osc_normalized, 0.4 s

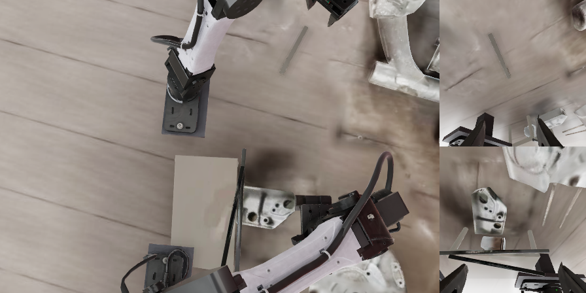R 260 -68 209, -17 -6 -98, 9 -99 5, 92. L 277 390 205, -5 -17 -98, 75 -65 7, 51. Camera 105 -73 1089, -2 18 -98, 100 9 0

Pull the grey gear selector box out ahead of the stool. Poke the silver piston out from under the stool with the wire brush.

[-0.008, 0.221, -0.256, -0.013, 0.180, 0.015, -1.00, 0.008, 0.136, -0.236, -0.095, 0.145, 0.226, -0.09]
